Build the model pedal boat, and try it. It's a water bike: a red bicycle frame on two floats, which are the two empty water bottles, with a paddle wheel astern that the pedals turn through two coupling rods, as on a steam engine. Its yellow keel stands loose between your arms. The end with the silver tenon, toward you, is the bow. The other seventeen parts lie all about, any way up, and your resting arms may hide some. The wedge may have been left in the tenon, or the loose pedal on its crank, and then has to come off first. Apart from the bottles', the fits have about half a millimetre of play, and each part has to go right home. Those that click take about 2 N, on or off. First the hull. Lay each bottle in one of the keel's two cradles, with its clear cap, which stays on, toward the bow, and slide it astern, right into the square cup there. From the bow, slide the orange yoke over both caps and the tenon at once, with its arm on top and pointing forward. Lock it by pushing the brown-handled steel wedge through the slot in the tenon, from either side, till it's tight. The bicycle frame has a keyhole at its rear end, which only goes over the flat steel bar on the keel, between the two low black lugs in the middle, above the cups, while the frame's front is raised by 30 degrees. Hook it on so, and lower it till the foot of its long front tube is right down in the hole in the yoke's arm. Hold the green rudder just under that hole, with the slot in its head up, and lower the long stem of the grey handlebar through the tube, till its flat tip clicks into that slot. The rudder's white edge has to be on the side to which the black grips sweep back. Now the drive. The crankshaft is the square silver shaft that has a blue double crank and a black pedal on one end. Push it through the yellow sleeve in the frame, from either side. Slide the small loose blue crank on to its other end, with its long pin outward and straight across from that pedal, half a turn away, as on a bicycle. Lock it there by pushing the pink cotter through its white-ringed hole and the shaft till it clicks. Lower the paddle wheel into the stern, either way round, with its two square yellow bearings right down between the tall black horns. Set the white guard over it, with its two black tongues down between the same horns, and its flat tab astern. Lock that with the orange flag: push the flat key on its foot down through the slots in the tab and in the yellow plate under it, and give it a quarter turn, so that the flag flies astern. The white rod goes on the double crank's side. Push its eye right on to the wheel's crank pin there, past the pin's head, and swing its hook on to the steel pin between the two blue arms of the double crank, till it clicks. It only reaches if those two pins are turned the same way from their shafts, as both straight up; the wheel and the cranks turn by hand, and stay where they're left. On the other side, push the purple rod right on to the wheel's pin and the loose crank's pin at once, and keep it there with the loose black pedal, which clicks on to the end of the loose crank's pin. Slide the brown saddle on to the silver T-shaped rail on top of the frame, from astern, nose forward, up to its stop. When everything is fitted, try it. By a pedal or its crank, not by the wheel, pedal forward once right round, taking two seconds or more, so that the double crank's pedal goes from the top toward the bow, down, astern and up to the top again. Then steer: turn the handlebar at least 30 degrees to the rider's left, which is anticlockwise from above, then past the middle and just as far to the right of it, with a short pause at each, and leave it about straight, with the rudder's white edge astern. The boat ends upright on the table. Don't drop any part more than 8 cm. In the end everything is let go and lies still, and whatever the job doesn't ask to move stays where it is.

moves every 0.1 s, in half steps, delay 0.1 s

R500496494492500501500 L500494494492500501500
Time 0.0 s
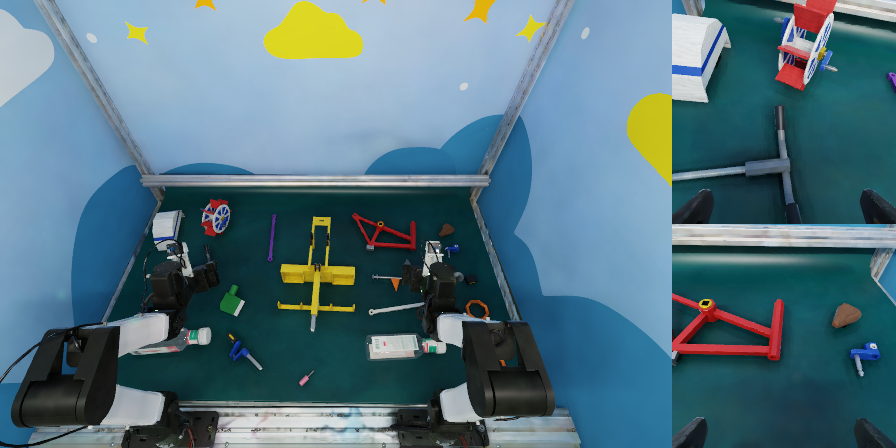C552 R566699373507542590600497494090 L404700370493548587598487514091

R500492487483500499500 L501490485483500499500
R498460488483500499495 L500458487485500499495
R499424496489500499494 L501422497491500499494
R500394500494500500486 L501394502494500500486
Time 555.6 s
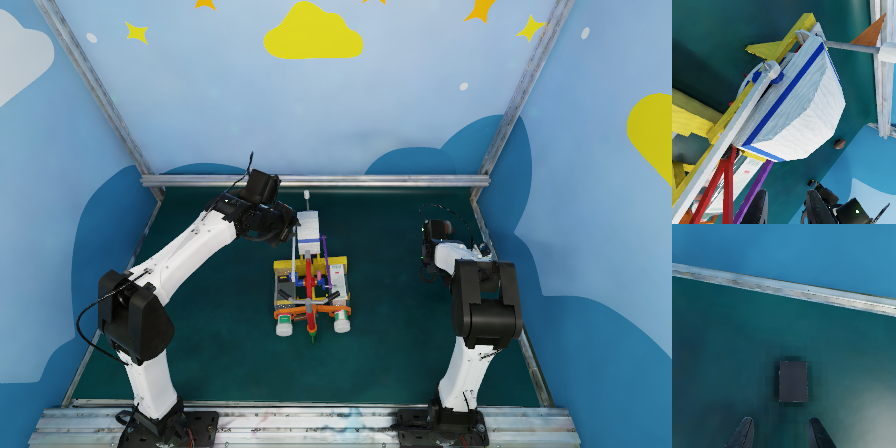C552 R597710369568571519523504403033 L476671381544579543546439564024

R504506486493500498500
R501504491
R498504494
hold
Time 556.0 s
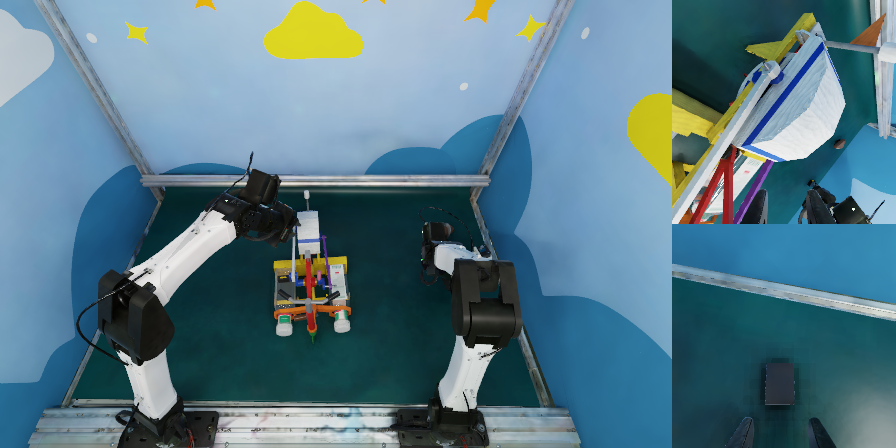C552 R598711367570570516522500402033 L476671381544579543546439564024

hold
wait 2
R508508512503498501500
R514516518503496503500
R516520524503496503500
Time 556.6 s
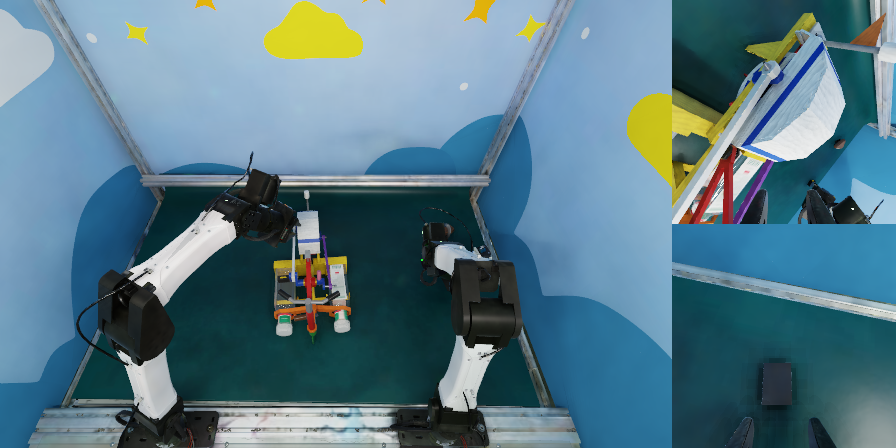C552 R598712367570570516522499403033 L476671381544579543546439564024

R515522520503496503500
R510520518503496503500
R509516516506498504500
R506514513504498505500
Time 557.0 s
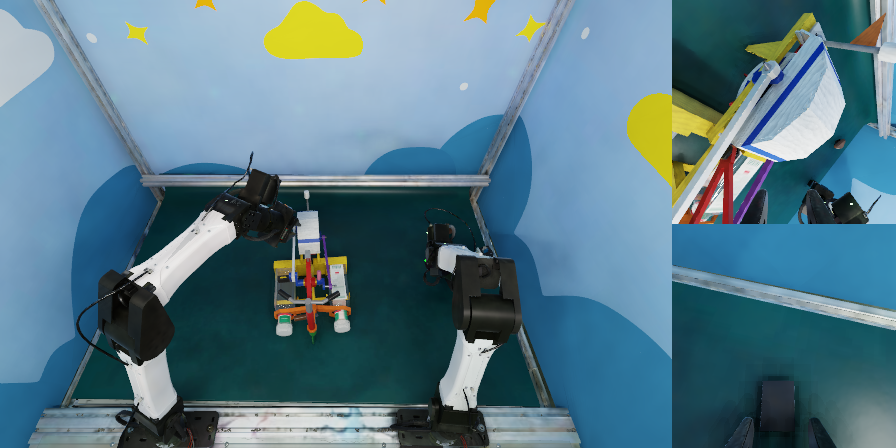C552 R602714368571569515523498403033 L476671381544579543546439564024

R508518510504500505500
R505518509504500505500
R507518508506500504500
R503514510506500504500
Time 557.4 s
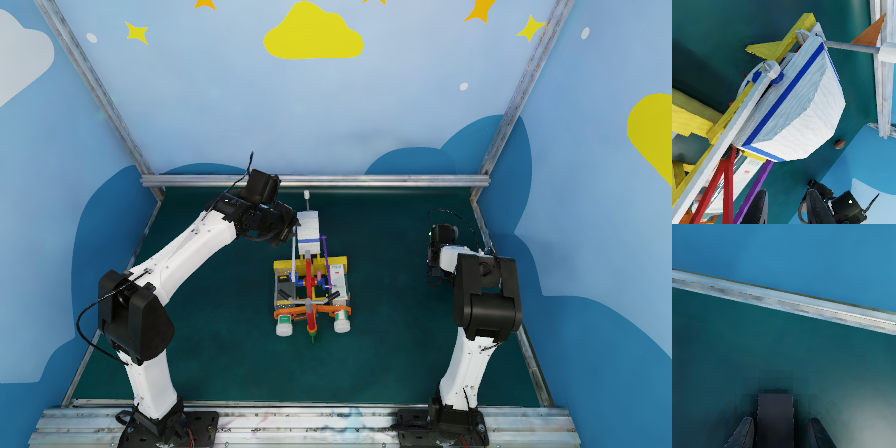C552 R604716368571569514522498402033 L476671381544579543546439564024

R499510511506500504500
R495508512504498505500
R495506512504498505500
R495504512506498504500
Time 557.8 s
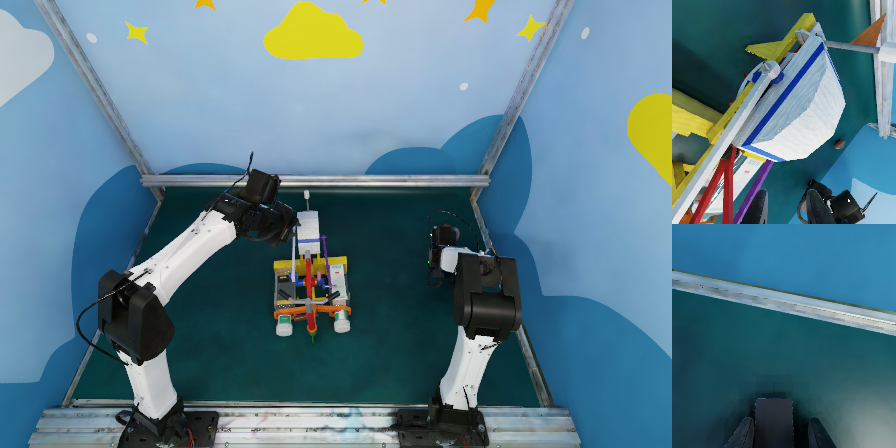C552 R605717368571569514521498402033 L476671381544579543546439564024

R495504512506498504500
R495504510504498505500
R496504508
R497504505
R499500504
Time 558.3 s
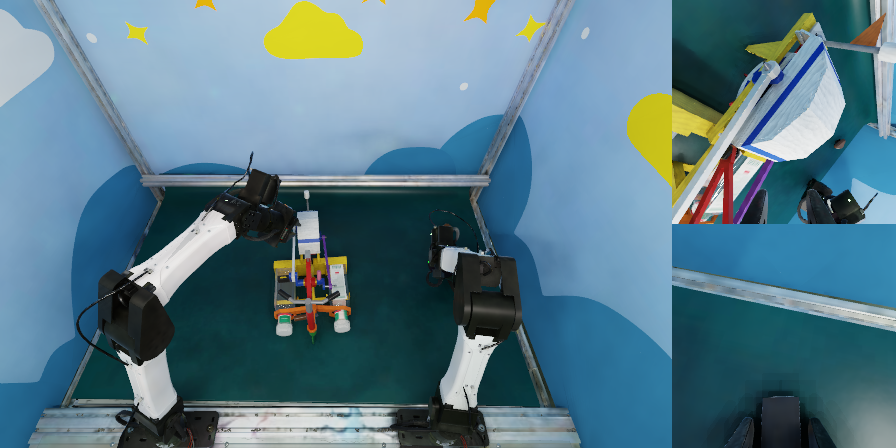C552 R604717369570570516522500402033 L476671381544579543546439564024

hold
hold
hold
R499500503501500502478
R499500503501500502478
